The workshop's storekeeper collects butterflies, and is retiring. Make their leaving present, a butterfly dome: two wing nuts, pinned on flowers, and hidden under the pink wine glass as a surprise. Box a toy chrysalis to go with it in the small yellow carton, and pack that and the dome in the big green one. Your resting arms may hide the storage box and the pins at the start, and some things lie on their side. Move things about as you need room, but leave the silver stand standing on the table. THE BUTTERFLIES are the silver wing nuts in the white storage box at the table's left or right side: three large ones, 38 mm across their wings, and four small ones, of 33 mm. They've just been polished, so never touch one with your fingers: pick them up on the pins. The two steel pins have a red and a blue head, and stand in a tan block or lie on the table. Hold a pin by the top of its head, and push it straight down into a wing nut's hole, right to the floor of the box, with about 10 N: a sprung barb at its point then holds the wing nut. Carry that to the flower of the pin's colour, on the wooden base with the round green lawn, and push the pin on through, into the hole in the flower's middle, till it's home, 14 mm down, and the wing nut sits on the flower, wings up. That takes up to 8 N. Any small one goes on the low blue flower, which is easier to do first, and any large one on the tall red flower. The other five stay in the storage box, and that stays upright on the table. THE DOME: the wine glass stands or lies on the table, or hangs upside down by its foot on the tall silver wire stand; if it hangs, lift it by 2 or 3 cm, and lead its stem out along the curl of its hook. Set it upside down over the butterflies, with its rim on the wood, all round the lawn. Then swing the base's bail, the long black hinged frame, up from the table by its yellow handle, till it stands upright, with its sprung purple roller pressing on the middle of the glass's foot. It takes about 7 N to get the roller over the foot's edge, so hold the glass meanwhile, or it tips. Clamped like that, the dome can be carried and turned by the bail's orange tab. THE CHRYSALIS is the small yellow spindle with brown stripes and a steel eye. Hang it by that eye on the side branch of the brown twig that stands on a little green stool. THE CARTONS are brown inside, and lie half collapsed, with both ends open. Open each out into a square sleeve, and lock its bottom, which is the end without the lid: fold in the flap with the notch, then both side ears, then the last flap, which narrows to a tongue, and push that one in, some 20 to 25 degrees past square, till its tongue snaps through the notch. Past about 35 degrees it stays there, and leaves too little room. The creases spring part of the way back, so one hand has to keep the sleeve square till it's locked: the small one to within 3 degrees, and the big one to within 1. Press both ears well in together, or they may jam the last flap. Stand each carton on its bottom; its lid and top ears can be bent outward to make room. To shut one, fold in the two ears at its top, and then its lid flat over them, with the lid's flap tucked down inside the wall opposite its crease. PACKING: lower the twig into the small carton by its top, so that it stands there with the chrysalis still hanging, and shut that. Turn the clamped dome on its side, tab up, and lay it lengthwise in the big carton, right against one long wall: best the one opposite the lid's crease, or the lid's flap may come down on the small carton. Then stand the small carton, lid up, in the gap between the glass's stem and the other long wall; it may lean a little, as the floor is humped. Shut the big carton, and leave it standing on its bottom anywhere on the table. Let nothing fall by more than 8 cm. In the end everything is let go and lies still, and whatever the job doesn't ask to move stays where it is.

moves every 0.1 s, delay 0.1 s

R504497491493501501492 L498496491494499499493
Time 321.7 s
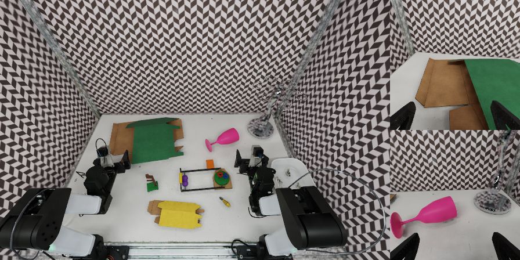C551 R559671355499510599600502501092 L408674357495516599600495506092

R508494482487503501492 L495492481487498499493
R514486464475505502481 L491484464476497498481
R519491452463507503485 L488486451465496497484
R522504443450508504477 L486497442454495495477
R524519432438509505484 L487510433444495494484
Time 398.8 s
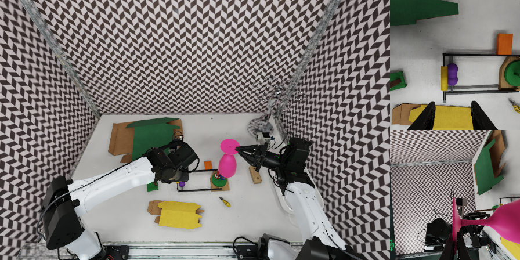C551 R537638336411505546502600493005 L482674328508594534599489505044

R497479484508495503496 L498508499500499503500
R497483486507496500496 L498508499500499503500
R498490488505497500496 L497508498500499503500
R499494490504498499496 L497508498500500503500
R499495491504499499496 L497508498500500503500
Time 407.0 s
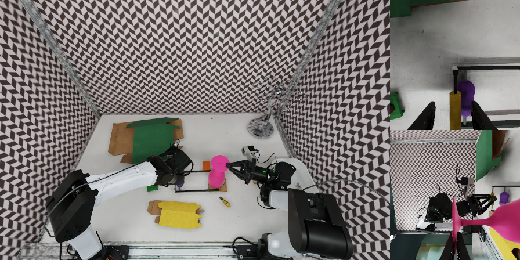C551 R529656329405498530499600502005 L476692332504594534600494503043

R503523500487502502496 L502500503499501497500
R503523500488502502496 L502501502499501497500
R503523500488502501496 L503500502
R503523500487502501496 L503500502
R503523500487502501496 L503500502
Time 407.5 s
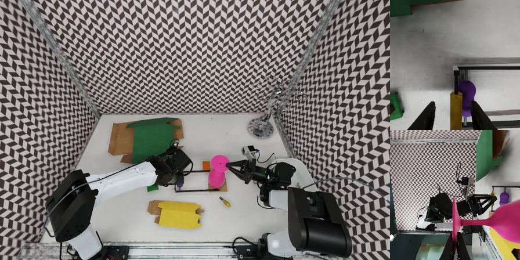C551 R529656329405498530499600502005 L476692332505594534600494504043

R503523500487502502496 L502500502
R503523500487502502496 L503500502
R503523500487502502496 L502500503
R503523500487502501496 L502500502
R503523500487502501496 L502500502
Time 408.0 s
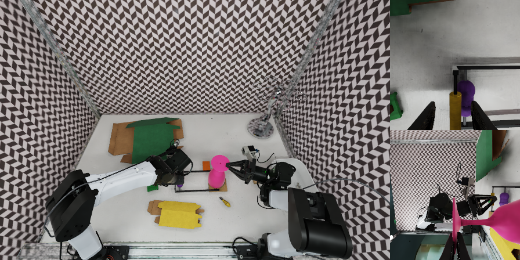C551 R529656329405498530499600502005 L476692332505594534600493503043

R503523500487502502496 L502500502
R503523500487502502496 L502500502
R503523500487502502496 L502500502
R503523499487502502496 L501500502
R503523499487502501496
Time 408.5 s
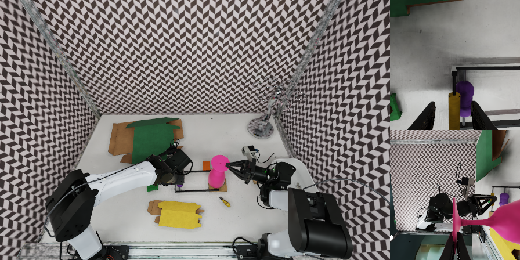C551 R529656329405498530499600502005 L476692332506594534600492503043

R503523500487502502496
R503523500487502502496
R503523500487501502496
R503523499487501501496
R503523499487501501496
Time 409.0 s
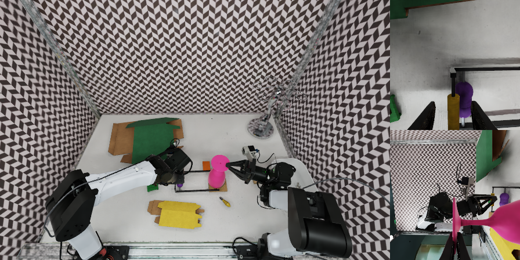C551 R529656329405498531499600502005 L476692333507594533600491503043

R503523499487501501496
R503523500487502502496
R503523500487502502496
R503523499487501502496
R503523499487501502496
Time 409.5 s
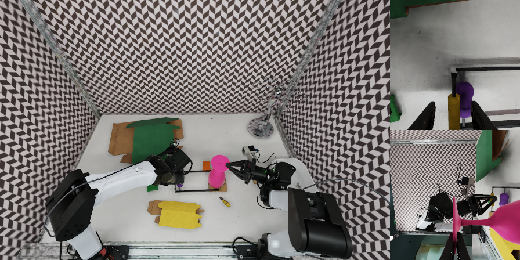C551 R529656329405498531499600502005 L476692333507594533600491503043

R503523499487501501496
R503523499487502501496
R503523499487502501496
R503523499487501502496
R503523499487501502496
